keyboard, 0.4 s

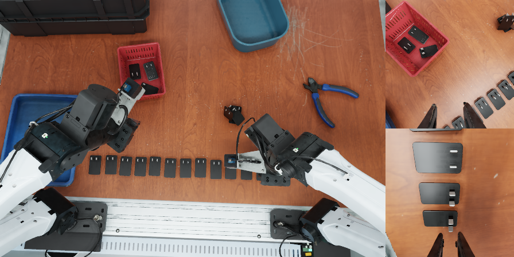R 198 810 127, -1 100 10, 4 -10 99, 18. L -132 724 216, 34 82 45, 80 0 -60, 30. Camera 855, 2 96 26, 100 -2 0

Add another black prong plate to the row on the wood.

R> a18 r16 w34 i3 e10 j4 z40
